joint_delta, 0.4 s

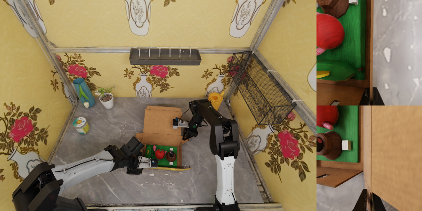R joints 6 132 109 -82 -26 -78, 376 -190 52, -29 40 -87, 93 -8 -35, 6. L joints -46 87 50 -31 10 50, 210 49 63, 14 -39 -91, -98 9 -19, 2. Camera -68 -16 845, 66 -2 -75, -2 -100 1

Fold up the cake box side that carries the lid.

R514383357659521514494 L500500500500500500498
